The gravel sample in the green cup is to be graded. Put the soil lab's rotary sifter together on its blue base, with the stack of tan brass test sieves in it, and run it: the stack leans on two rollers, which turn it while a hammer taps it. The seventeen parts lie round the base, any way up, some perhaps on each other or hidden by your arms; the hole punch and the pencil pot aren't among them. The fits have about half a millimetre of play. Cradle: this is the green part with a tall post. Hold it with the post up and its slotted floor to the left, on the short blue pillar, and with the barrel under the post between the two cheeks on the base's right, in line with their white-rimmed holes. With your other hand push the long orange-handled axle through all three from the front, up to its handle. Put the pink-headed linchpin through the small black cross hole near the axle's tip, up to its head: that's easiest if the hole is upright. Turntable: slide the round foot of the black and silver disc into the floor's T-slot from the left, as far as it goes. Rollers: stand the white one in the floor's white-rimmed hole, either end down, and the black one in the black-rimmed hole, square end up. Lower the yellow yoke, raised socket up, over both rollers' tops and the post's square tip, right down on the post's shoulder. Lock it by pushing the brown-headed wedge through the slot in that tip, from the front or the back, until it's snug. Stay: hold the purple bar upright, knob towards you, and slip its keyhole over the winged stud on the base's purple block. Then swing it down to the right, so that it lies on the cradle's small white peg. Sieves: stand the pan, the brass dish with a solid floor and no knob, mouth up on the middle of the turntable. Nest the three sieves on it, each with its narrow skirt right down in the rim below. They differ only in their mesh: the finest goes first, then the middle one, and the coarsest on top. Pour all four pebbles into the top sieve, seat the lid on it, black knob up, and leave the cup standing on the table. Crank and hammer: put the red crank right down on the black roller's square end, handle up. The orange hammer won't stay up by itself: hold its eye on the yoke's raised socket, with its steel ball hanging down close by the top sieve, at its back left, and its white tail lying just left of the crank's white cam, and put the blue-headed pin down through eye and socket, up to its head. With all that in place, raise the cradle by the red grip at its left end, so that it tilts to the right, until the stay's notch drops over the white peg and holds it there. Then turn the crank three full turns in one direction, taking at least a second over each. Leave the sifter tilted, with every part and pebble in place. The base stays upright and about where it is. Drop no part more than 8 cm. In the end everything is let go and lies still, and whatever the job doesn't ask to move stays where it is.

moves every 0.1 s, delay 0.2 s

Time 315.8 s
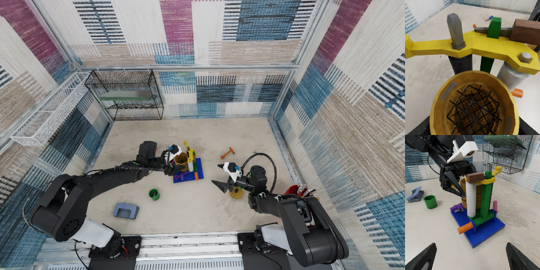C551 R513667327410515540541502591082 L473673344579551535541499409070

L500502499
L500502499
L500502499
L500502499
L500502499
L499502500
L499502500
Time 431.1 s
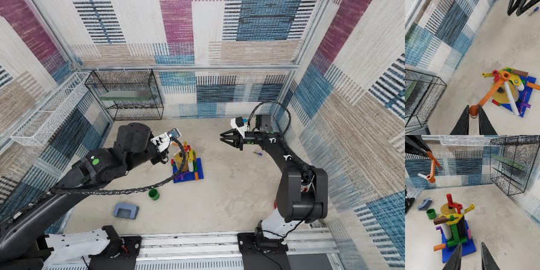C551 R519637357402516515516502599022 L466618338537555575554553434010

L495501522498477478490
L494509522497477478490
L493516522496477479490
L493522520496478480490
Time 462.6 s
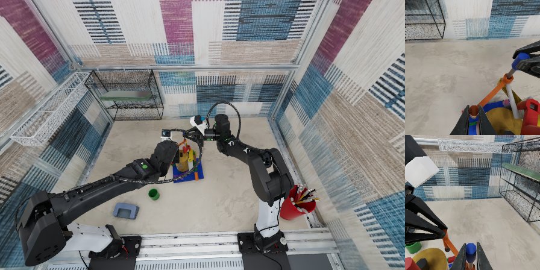C551 R476641364401507508508501600011 L463649352504552585600499496010

R499511501
R499509501
R499506501
R500505500
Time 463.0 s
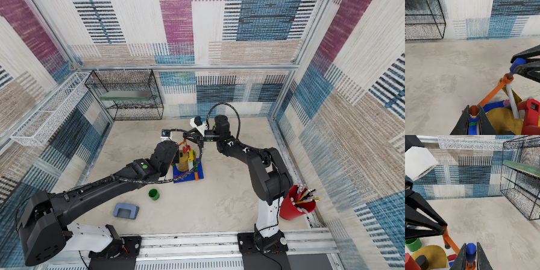C551 R476643364401508508508501600011 L463649352503552585600499496010

R500505500
R500505500
R500504501
R500504501
R500503500
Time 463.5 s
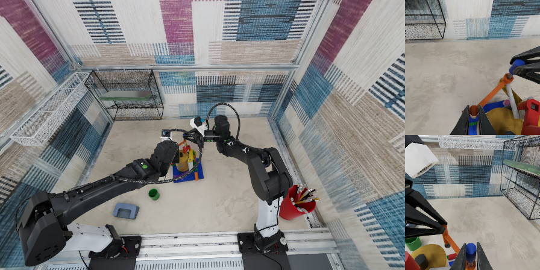C551 R476644364401508508508501600011 L463649352504552585600499496010

hold
hold
hold
R499503500
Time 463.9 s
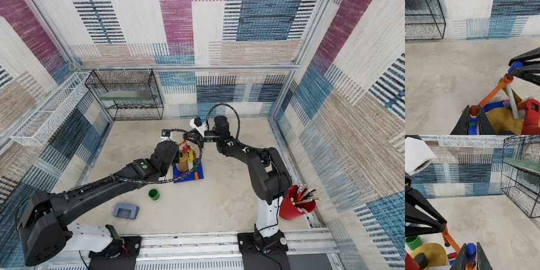C551 R476644364401509508508502600011 L463649352504552585600499496010

R499506500
R499506500
R499509500
R499511500
R499513500
R499512500
R499511500
R499510500497500499490
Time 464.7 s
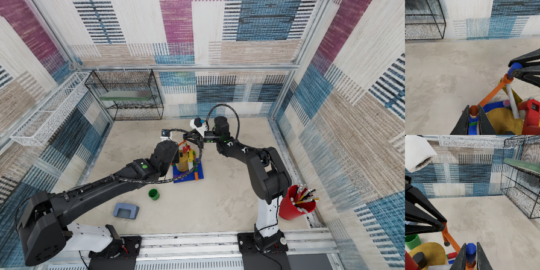C551 R476645364401508508508501600011 L463649352503552585600499496010

R499510500497500499490
R499509500497500499490
R500505500
hold
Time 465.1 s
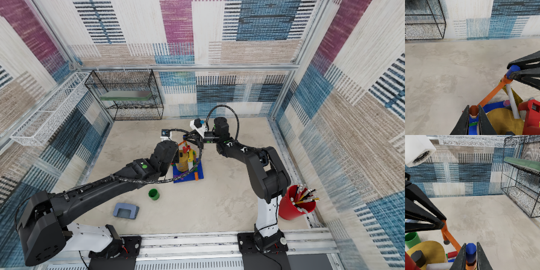C551 R475647364401509507508502600011 L462649352503552585600499496010

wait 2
R500499500499500500514 L501500500501500500514
R500499500499500500509 L501500500501500500512
R500499500499500500507 L501500500501500500510
R500496500 L499502500
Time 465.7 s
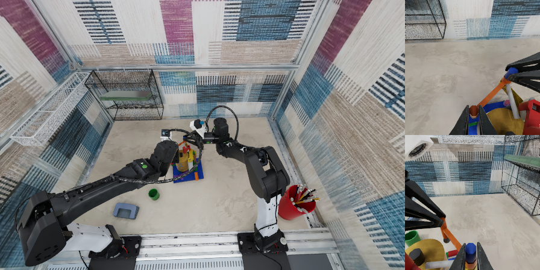C551 R475648364401510508508503600017 L463649352504552586600499496016

R500495500 L498504499
R500495500 L498505499
R499495500 L498505499
R500495500 L498505499
R499495500 L498504499
R500495500 L499503500
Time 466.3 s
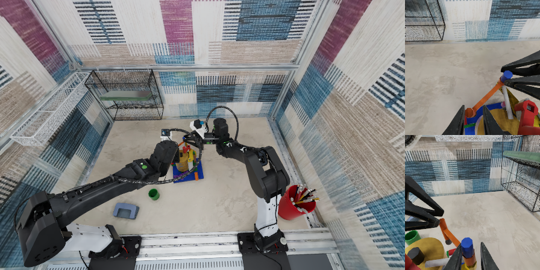C551 R475649364401511508509505599020 L463649352504551586600498496021

R500495500 L499502500
R499496499
R500496499
R500497500
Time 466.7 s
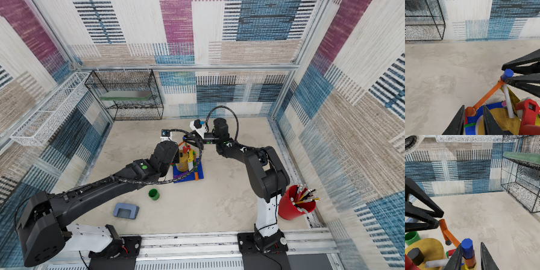C551 R475649364401510508509504600020 L463649352504551586600498496021

R500498500
R500498500
hold
hold
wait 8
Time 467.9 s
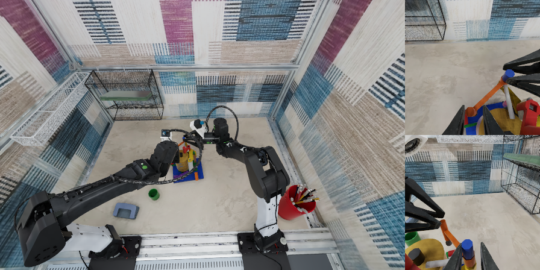C551 R475648364401510508508504600020 L463649352504551586600499496021

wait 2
R514501497500499499500 L500495486498500500500
R529502494499498498500 L499491471497501499500
R529503493 L498489472497500499500
R534502486499498497500 L494478475497500491515
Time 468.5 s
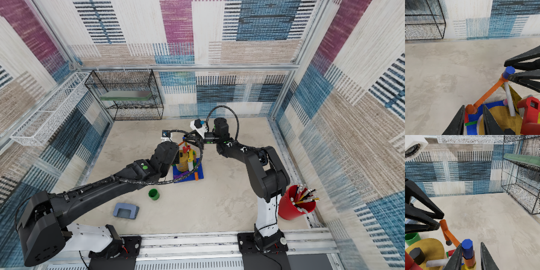C551 R477648365401510507508504600020 L463650350503553585600501495021

R534500478500496496500 L491475480495499486515
R533501473500494494500 L490478487492500480508
R531501471499493494500 L490480494491500475500
R529505470498493493500 L490487500490500472500
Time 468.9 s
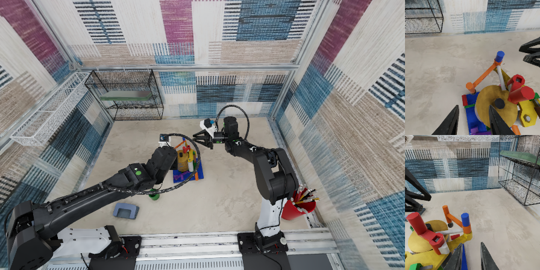C551 R490647363401513508508503600020 L462646341509557582600495493036

R526506470498493493500 L494492500489502471500
R524502470499492493500 L496502499489504471500
R523498470500492494500 L496511497489504472500
R523497469499492494500 L498519497490505473500
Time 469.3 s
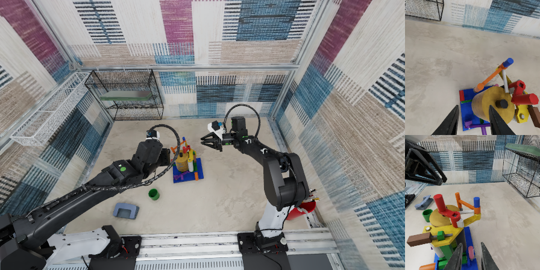C551 R499649359402520504505503600020 L456645343519562576596472498036

R523498467498493495500 L502517499492505473500
R522498468498493495500 L502516501494504473500
R522499469497493495500 L502516503496504474500
R521500471497493495500 L502518504497503476500
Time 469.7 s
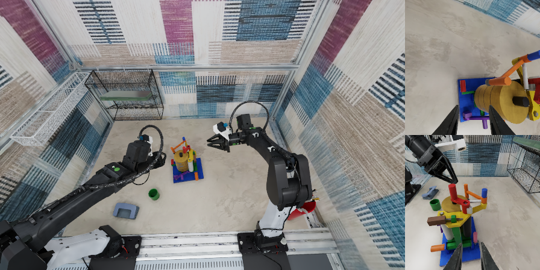C551 R505647355403526501501500600020 L451656342530568567590456504036

R521504473495494495500 L502519505498503478500
R519510474493494495500 L503518506498503480500
R514511477492495495500 L505510506500503484500
R512508479493495496500 L509504510501503486500
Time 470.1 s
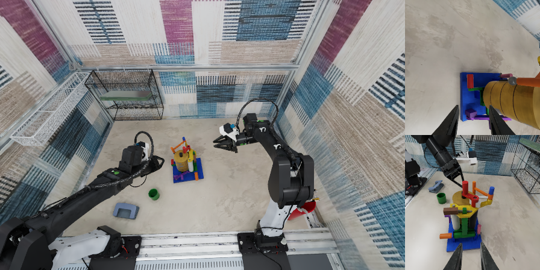C551 R512644351405530498496495600020 L447669342540568562581443510036

R511506480493496496500 L513500512503503488500
R511505483493497497500 L512502513503502490500
R510505484493497497500 L510503510502501492500
R507506485493497497500 L508499510503501492500
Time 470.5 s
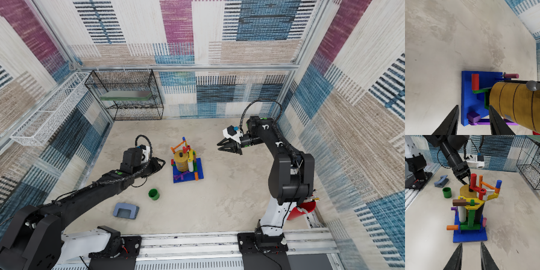C551 R516645348406534495493495600020 L448675343546566559576436512036

R506506486493498498500 L507497510503501493500
R505505486492498498500 L506497508503501493500
R506504487492498498500 L506498508502501494500
R506504487492498498500 L505499507502501494500
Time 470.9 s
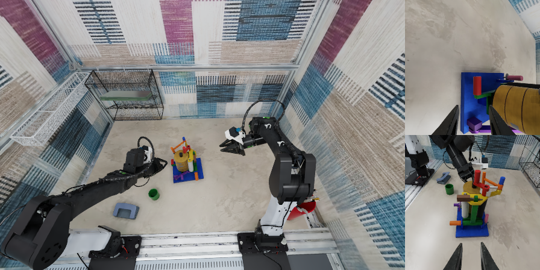C551 R519645346407536494491494599020 L450679345549565558574434512036

R505504488492498499500 L505498507502501494500
R503504489492499499500 L504495506502500494500
R501504489492499500500 L504492505502500495500
R500504490492499500500 L503491504502500495500
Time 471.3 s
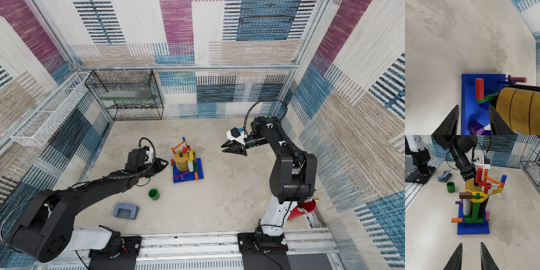C551 R521645345408538494491494599020 L450681346550565558573433512036

R500504490492499500500 L503492504502501495500
R500504490491499500500 L503492503502501496500
R500504491492499500500 L503493503502501496500
R500503493493499500500 L502495502
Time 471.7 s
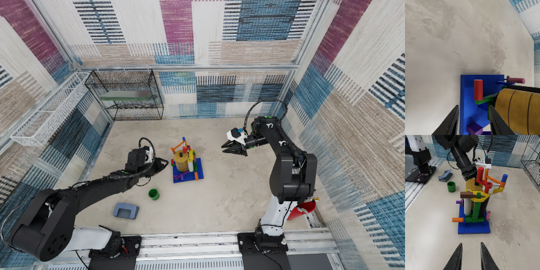C551 R521646345408538492490496599020 L450680346551563558572431512036

R500502495496500500500 L501497501
R500501497
hold
hold
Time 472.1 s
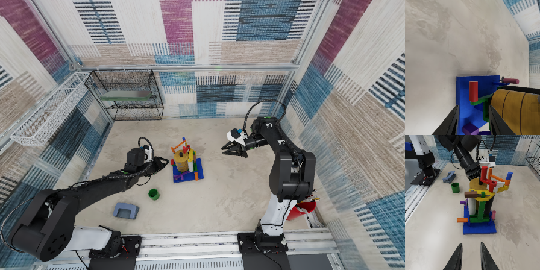C551 R521646343408537490489501599020 L451679347553561559570429511036

hold
hold
hold
hold
